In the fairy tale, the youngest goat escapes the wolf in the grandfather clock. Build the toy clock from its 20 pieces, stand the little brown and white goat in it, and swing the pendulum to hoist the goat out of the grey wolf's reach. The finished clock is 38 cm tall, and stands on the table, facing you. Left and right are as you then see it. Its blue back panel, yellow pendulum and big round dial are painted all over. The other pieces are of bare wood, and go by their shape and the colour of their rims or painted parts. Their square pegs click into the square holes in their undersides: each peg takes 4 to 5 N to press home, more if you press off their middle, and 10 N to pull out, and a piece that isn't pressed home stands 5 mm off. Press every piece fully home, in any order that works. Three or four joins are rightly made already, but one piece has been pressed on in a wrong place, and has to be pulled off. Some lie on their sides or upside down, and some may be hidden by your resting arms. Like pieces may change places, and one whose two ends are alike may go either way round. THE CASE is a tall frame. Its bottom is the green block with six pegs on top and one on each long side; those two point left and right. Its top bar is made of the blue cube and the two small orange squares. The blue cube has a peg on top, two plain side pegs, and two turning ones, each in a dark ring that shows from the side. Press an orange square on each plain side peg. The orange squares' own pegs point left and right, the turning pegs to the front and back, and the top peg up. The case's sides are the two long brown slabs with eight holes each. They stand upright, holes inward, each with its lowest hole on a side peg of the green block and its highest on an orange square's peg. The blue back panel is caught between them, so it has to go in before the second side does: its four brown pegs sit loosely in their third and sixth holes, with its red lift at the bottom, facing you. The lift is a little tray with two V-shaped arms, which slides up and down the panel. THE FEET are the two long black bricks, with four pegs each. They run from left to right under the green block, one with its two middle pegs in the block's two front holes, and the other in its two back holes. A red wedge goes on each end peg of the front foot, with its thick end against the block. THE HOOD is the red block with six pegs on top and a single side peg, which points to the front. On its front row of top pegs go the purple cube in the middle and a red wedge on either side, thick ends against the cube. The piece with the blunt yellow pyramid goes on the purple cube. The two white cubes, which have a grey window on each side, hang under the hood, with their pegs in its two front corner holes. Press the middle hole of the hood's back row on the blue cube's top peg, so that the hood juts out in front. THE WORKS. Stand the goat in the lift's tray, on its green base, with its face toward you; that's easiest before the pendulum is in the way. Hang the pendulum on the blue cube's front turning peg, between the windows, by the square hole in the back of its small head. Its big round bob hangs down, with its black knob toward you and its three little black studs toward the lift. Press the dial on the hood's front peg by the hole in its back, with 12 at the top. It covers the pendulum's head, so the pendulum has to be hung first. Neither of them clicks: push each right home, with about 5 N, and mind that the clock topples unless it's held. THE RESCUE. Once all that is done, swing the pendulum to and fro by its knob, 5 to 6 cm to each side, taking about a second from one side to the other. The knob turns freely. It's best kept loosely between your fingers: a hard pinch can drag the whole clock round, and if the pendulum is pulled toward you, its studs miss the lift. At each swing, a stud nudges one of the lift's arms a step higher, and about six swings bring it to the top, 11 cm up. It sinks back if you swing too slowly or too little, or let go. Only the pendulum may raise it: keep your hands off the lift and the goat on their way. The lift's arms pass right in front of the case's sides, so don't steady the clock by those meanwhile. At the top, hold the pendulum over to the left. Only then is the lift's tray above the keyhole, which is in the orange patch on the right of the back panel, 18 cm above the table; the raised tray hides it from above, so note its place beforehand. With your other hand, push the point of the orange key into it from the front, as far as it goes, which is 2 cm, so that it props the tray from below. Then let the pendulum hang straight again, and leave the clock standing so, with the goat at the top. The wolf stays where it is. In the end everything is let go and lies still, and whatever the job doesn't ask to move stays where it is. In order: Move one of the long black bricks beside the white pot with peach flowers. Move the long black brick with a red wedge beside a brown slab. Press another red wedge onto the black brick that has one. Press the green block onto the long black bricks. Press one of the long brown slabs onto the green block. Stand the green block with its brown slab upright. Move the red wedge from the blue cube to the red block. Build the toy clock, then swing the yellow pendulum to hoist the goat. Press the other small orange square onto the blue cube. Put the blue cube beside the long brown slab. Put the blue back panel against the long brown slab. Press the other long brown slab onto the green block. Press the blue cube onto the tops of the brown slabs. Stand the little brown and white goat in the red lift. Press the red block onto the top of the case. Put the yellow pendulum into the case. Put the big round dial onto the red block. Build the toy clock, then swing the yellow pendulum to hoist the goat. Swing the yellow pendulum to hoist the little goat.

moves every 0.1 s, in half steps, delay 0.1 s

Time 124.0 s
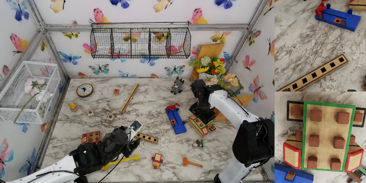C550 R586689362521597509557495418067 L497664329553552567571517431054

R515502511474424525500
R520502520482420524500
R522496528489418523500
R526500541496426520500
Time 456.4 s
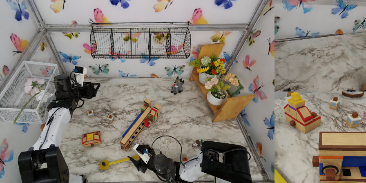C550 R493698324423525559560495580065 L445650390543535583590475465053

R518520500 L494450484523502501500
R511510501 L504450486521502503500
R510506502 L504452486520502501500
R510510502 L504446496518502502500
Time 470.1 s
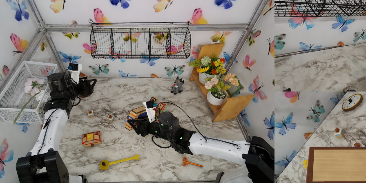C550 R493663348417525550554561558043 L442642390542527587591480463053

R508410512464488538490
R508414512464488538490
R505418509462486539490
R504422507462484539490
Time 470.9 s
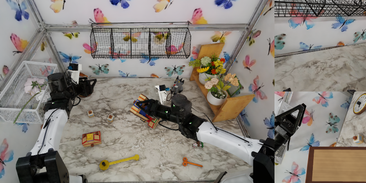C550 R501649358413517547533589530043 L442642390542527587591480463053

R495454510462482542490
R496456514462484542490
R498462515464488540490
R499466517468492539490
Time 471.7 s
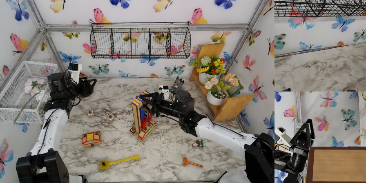C550 R503648364412510546508599494043 L442642390542527587591480463053

R485456540512548513490
R489452548512552513490
R491452553513556512490
R494452556513558512490
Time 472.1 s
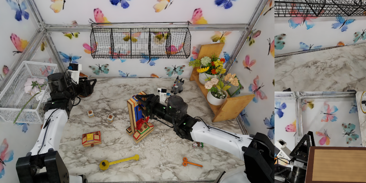C550 R498648365421510560507599492043 L442642390542527587591480463053

R498452555515560511490
R501452555515562511490
R504454555515562511490
R507456553514562509490
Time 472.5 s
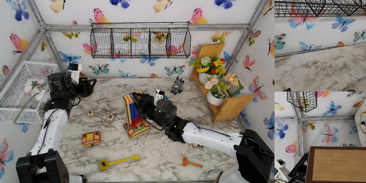C550 R495648369436510577505600492043 L442642390542527587591480463053

R508460551514562509490
R511464549514564509490
R513468545512558508490
R516470539512552508490
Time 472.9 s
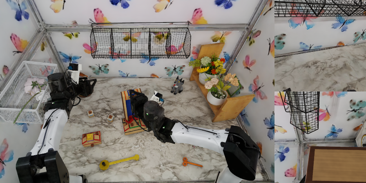C550 R492648373457508590504600493043 L442642390542527587591480463053

R519484531512540508490
R520494525511530506490
R519494521510520505490
R515500516508516503490
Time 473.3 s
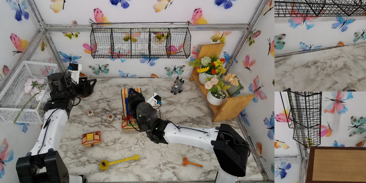C550 R493648375470505595501600495043 L442642390542527587591480463053

R513506515507512502490
R511508512507510502490
R511512512506508500490
R508516512506508500490
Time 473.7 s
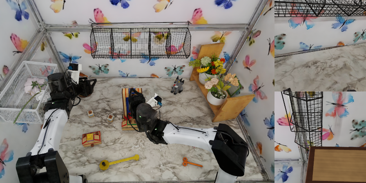C550 R494648375472504596500600496043 L442642390542527587591480463053

R505518512504506499490
R506518513503506500490
R505518514503506500490
R503512513501506499490
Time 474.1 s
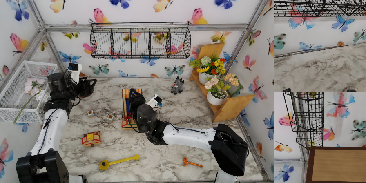C550 R494648375473502596499600497043 L442642390542527587591480463053

R501504513501506499490
R501504513501506499490
R501504513501506499490
R502504514501506499490
R502504514501506499490
R501504513501506499490
R501504513501506499490
R501504513501506499490
R502504514501506499490
R502504514501506499490
R502504511
R502502511
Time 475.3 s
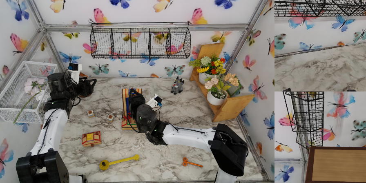C550 R494648375473502596499600497043 L442642390542527587591480463053

R502504511
R502504511
R502500506501502499490
R501496501500500500490
R501496501500500500524
R503494503500500500524
R503494503500500500517
R503496503
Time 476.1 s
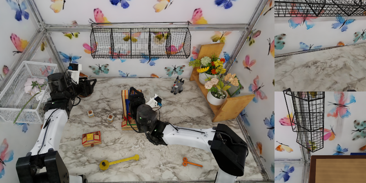C550 R494648375473502596499600498065 L442642390542527587591480463053

R503496503
R503496503
R512494492 L520500471485508508500
R521492481499504499500 L540498443471516515500
R524506460496502493500 L560480396460528525500
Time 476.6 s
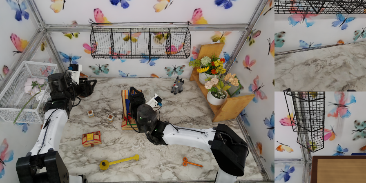C550 R494647375473501596498600498065 L443644389542531585590479463053

R526532445491500484500 L572456358458536532500
R517550434488494462500 L566456321458540534500
R508568434485488441500 L561472301454542533500
R510570445486486421500 L548480310464542532500
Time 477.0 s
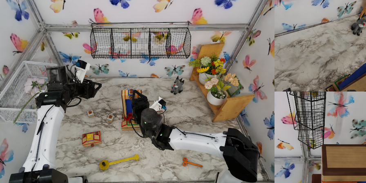C550 R497647367471504596503600496065 L453634373550548572586485451053

R514572455488484409500 L540474325476540530500
R521566460491480403500 L530470356490536528500
R525562459493476402500 L526466378499532523500
R528556456491472403500 L517470410505526517500
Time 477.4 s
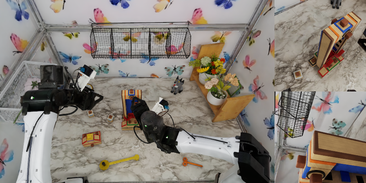C550 R500650362469518593537593494065 L459627352554560559578492437053

R531554454491470403500 L512474436508520515500
R535552458493468405500 L510484457505514509500
R539546460493466407500 L507492469502510506500
R544546466492466410470 L506494476501506504500
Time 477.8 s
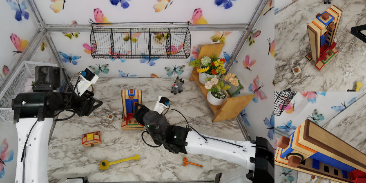C550 R505654356468533589571571499065 L461623345555562556572498431053

R551548470492466410470 L505492479
R557556476491466412484 L505492485
R562560480488466411500 L502492490
R565564480487464413500 L502492490
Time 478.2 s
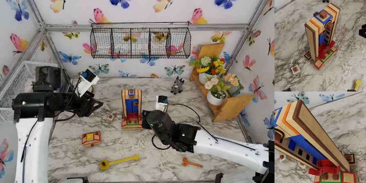C550 R512657353470546583591540510036 L461623344555562555572498430053

R566562478485462414500 L502492490
R569564479482462417500 L502492490
R571562480479462417500 L502492490
R575566482476460419500 L502492490
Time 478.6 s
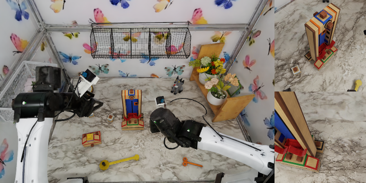C550 R521664352478561576597505523036 L461623344555562555572499430053

R576570480472458420500 L502496490
R581578479468456422500 L502500493
R579580478465454424500 L500502494
R581580476459454427500 L500500494
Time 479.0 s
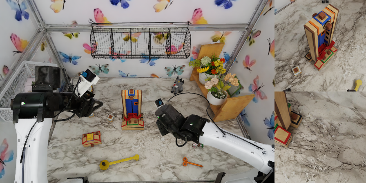C550 R533671351489574567589477540036 L461622344555562555571500429053

R584580474455452428500 L499500496
R587576468449452433500 L500500497
R587570463444450437500
R588562454438448443500
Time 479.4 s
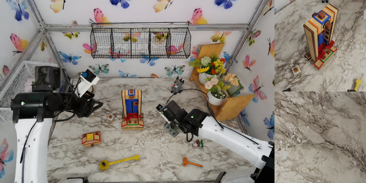C550 R545680350503586552570461560036 L461623343555562555571500429053

R587558447434446447500
R587552439429446453500
R588546430426446459500
R580538442431446468500
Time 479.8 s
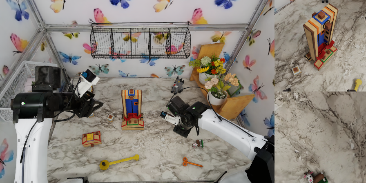C550 R557686347515594531547466582036 L461623343555562555571500429053

R571532456436446476500
R556544469447452483500
R545558476454456487500
R538564464460468488500
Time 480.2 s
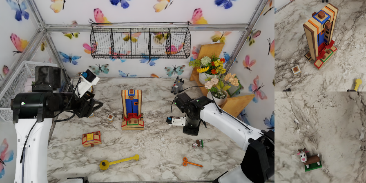C550 R567690346520597515526480594036 L461623343555563555571500429053

R536568450461478489500
R526554450468486491500
R515538460475490493500
R509524462479494495500
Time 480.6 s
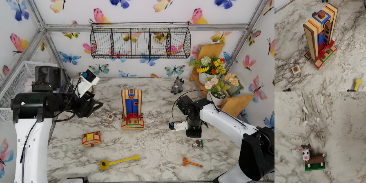C550 R571696344522597507517489598036 L461623343555563555571500429053

R509518459479496495500
R511518458479496495500
R512518460479496495500
R512518460479496495500
R511516461480496496500
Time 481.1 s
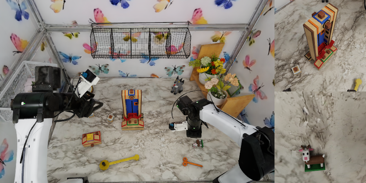C550 R571697344522597507516489598036 L461623343555563555571500429053

R511516461480498496500
R509516462480498496500
R509516462482498495500
R509516462482498495500
R509516462482498495500
R511514464482498495500
R511514464482498495500
R511514464482498495500
R511514464482498495500
R511514464482498495500
R510514467482498495500
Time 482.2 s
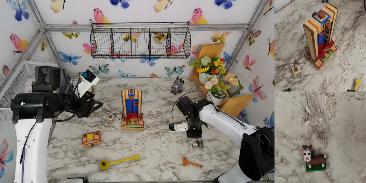C550 R571697343522597506516490598036 L461623343555563555571500429053

R507510472486498496500
R505506482490498498500
R504506486492498497500
R502504490493498498500
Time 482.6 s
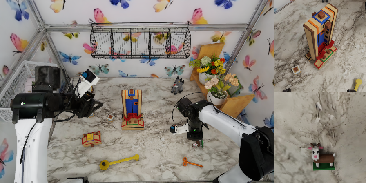C550 R572698340523597502515494599036 L461623343555563555571500429053

R502504490493500498500
R503504492493498498500
R502504493493498498500
R502504493
R502504493
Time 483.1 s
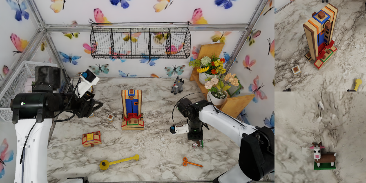C550 R572698340524597501515495599036 L461623343555563555571500429053

R502504493
R502506493
R500504494
R502504496
R502504496
R500504497
R500504497
R500504497
R500504497
R500504497
hold
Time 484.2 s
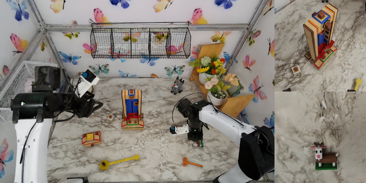C550 R573699339524597500515497599036 L461623343555563555571500429053

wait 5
R504506502501500499500
R507514502502498496500
R508530500502496493500
R511544501501496489500
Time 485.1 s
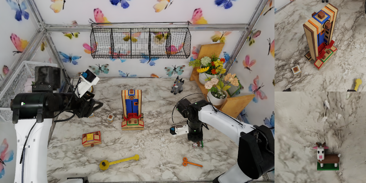C550 R573700338525597498514498599036 L461623343555563555571500429053

R513550502502496490500
R512550508505496490500
R518548511507496493500
R520548514509498495500
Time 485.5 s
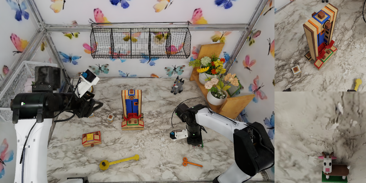C550 R574707336528596495513501599036 L461623343555563555571500429053

R520544514509498495500
R519538515507500496500
R515528516509500498500
R513522515509500498500
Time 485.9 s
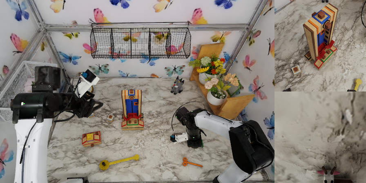C550 R576713336529596496512501599036 L461623343555563555571500429053

R511514512507500496500
R509510510507500496500
R504508507504500496500
R498510504504500496500
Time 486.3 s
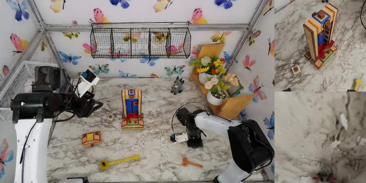C550 R576715337529596497512500599036 L461623343555563555571500429053

R498510504504500496500
R501506504504500496500
R502504506506502498500
R504504504504502496500
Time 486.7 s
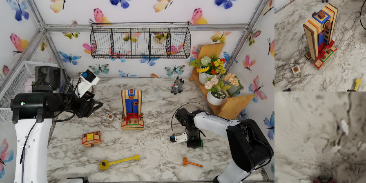C550 R576716337529596497511500599036 L461623343555563555571500429053

R504504504504502496500
R504504504504502496500
R505504506506502498500
R505504506506502498500
R504504504506502498500
R505502503
R504502502
R504502502
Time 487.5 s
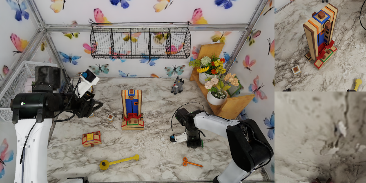C550 R576716338529596497511499599036 L461623343555563555571500429053

R504502502
R504502502
R504502502
R504500502
R503498503
R501498504
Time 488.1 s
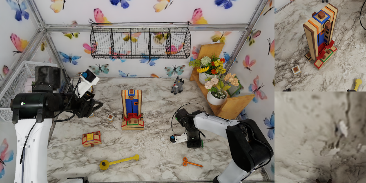C550 R576716337530595498511498599036 L461623343555563555571500429053

hold
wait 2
R500498500501500499495
R500498500500500500495
R500498500500500500492
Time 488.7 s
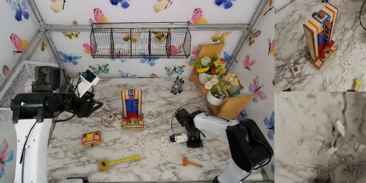C550 R577716338530595499512498599033 L461623343555563555571500429053

R500498500500500500492
R500498500500500500492
R500498500500500500492
R500498500500500500492
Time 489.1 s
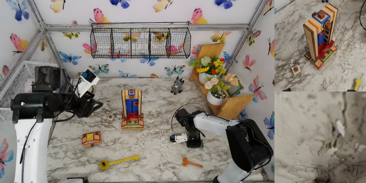C550 R577716338530595499512498599021 L461623343555563555571500429053

R500498500500500500492
R500498500500500500493
R500498500500500500494
R500498500500500500495
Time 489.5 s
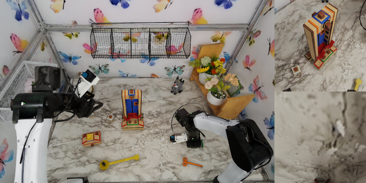C550 R577716338530595499512498599011 L461623343555563555571500429053

R500498500500500500495
R500498500500500500495
R500498500500500500495
R500498500500500500506
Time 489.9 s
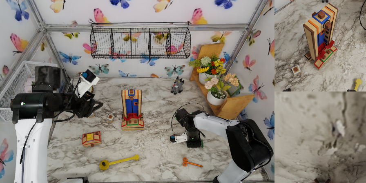C550 R577716338530595499512498599010 L461623343555563555571500429053

hold
hold
hold
R501476499499500499500
R503454495496500498500
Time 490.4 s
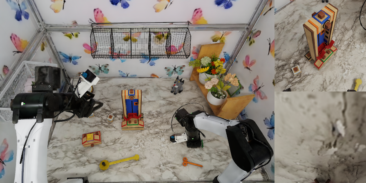C550 R577716338530595498512498599010 L461623343555563555571500429053

R503430503500500497500
R503418513506498495500
R486422542529504493500
R470428569549508492500
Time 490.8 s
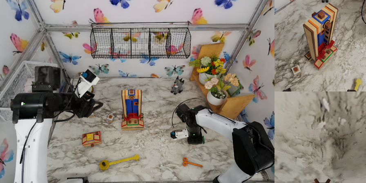C550 R576706340531595502511495599010 L461623343555563555571500429053

R451450571564518494500
R439466567574526499500
R430472560580532509500
R426472555583536518500
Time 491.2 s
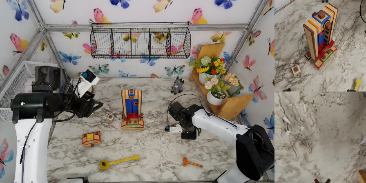C550 R568699348535590525514468594010 L461623343555563555571500429053

R423464552583538528500
R416458553583538536500
R405452553582538544500
R401448551579536550500
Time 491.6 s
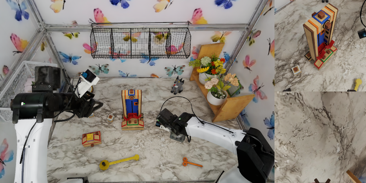C550 R555695352532580551529441575010 L461623343555563555571500429053

R392442548577536557500
R387440547573536561500
R380436545570534566500
R376432541568532571500
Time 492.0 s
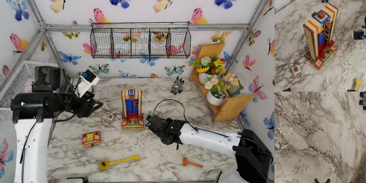C550 R539689355523567571551430550010 L461623343555563555571500429053

R379428533565530576500
R380426524562530579500
R381424517557530583500
R382424512556528584500
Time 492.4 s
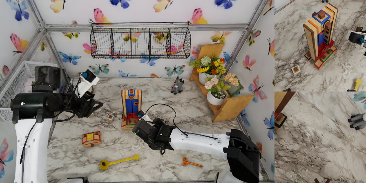C550 R521681356512552585575440526010 L461623343555563555571500429053

R385426503553526590500
R387426496548526593500
R377434491539520601500
R366438488531512607500
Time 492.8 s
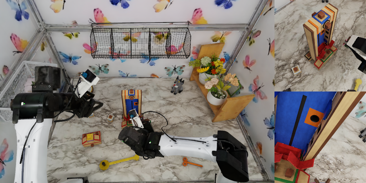C550 R504673354503536593594467510010 L461623343555563555571500429053

R403466520522510579500
R443490553517512549500
R482502570511514525500
R502504571509514510500
